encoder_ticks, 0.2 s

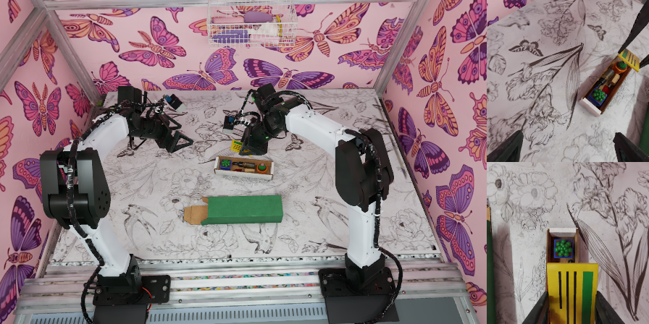R joints 29 116 95 -44 -24 -47, 388 -9 124, 13 55 -83, 99 -16 5, 39. L joints -2 106 79 -36 45 42, 423 174 155, 31 -72 -62, -85 -50 16, 84. Camera -156 9 877, 54 -2 -84, -4 -100 0
2382,3363,3125,1550,1773,1509,39,2029,3248,2952,1634,2560,2525,84

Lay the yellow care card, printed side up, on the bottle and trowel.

2420,3449,3240,1386,1896,1514,32,2028,3316,3040,1482,2524,2730,84
